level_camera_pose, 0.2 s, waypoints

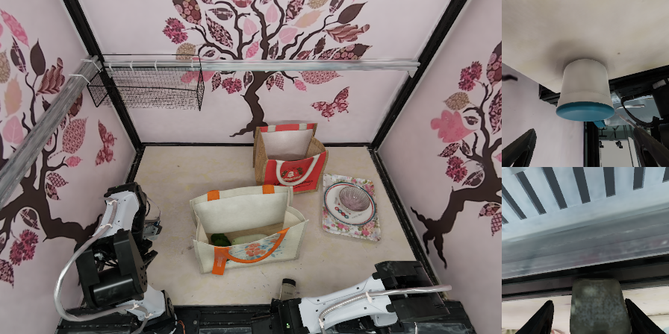R 126 864 149, 8 94 33, -98 0 22, 68. L -355 776 260, -24 85 -47, 89 1 -45, 95. Camera 896, 1 77 64, 100 -2 0
R532716287508594533402500522068 L411694315476585453589501455095

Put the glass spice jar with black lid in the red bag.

R530718287506594533402499521040 L411694315476585453589501455096
